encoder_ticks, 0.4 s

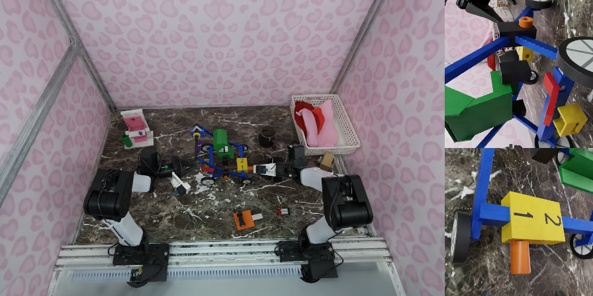R joints 5 88 35 1 -41 -80, 321 -162 73, 40 70 -59, 86 -6 51, 45. L joints -6 97 31 38 64 116, 317 118 114, 29 -93 -21, -7 20 -98, 0. Camera -178 11 986, 55 -1 -83, -2 -100 0
2108,3053,2451,2064,1579,1142,45,1975,3151,2397,2476,2773,3373,0

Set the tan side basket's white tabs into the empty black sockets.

2034,2958,2337,2169,1639,1347,45,1975,3151,2399,2479,2773,3373,0
